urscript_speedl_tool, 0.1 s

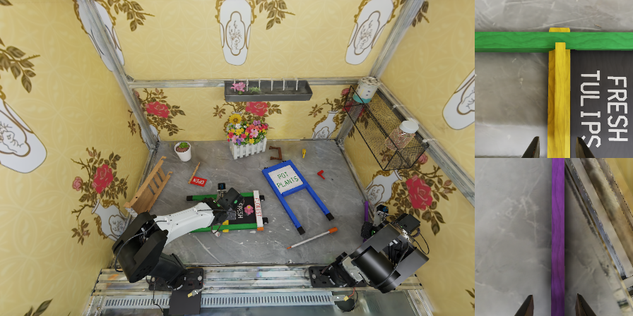R 549 857 310, 18 88 44, 91 2 -41, 35. L -71 815 392, -2 87 50, 100 -1 5, 31. Camera 889, -1 76 65, 100 1 0

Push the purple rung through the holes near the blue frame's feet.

speedl(in_tool([0.003, 0.004, 0.024, 0.00, 0.00, 0.00]), a=5) # right
rq_move(159) # right
speedl(in_tool([0.000, 0.000, 0.000, 0.00, 0.00, 0.00]), a=5) # left
rq_move(170) # left
